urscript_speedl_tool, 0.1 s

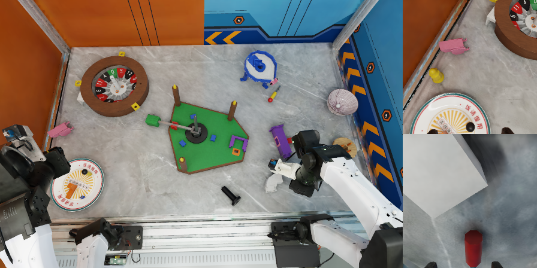R 329 795 123, 15 98 -11, 49 2 87, 39. L -390 596 170, -32 70 64, 89 0 45, 46. Camera 837, 0 93 36, 100 0 0

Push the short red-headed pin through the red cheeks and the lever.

speedl(in_tool([0.001, 0.002, 0.029, 0.02, 0.01, 0.03]), a=5) # right
rq_move(148) # right
speedl(in_tool([0.000, 0.000, 0.000, 0.00, 0.00, 0.00]), a=5) # left
rq_move(129) # left
